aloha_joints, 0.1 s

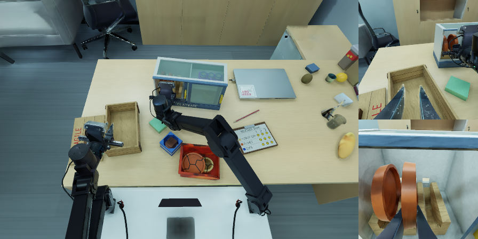R joints 47 142 104 26 55 10, 529 61 113, 98 -14 -15, -14 -99 2, 15. L joints 9 21 15 -1 18 4, 268 294 191, 97 -16 -17, -16 -99 0, 18. Camera -113 30 866, 52 -2 -85, 0 -100 2
[0.153, 0.368, 0.254, -0.023, 0.306, 0.065, 0.21, 0.814, 2.481, 1.812, 0.455, 0.957, 0.170, 0.17]

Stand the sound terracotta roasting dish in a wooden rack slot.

[0.153, 0.368, 0.254, -0.023, 0.306, 0.065, 0.22, 0.792, 2.534, 1.871, 0.465, 0.926, 0.150, 0.00]
